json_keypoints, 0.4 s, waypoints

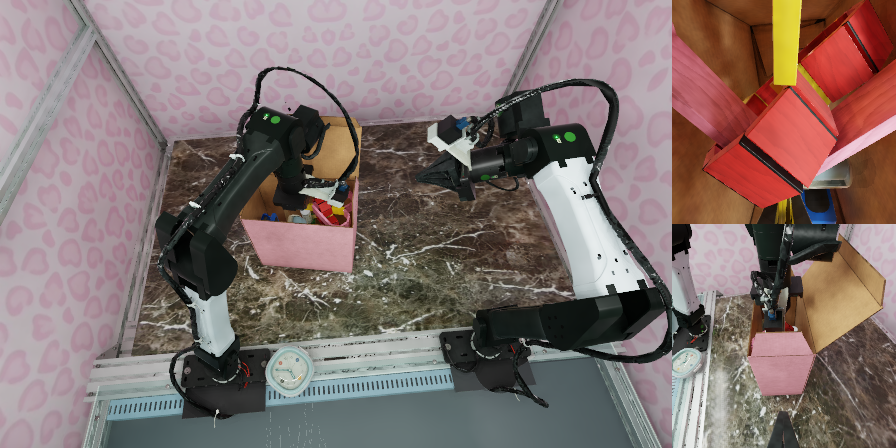R 244 -143 342, 21 86 -46, 97 -24 0, 0. L 297 101 207, 4 -4 -100, -96 26 -5, 6. Camera -164 39 869, 52 -2 -85, -8 -100 -3
{"right": {"points": [218.3, -246.6, 397.3, 233.8, -140.9, 341.8, 253.2, -145.7, 341.8]}, "left": {"points": [291.7, 105.9, 326.4, 284.2, 103.9, 205.9, 309.5, 97.2, 207.3]}}

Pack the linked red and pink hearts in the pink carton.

{"right": {"points": [218.4, -246.6, 397.2, 234.0, -140.9, 341.8, 253.4, -145.7, 341.8]}, "left": {"points": [289.1, 104.7, 332.3, 285.7, 98.7, 212.1, 304.9, 93.4, 213.4]}}
